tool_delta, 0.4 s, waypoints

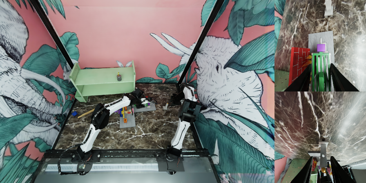R 338 807 519, -37 93 2, 2 3 -100, 41. L 76 809 507, 50 82 28, 11 26 -96, 47. Camera 891, 2 77 63, 100 -2 0

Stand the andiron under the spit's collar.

R496507506496495503501 L500500500500500500453
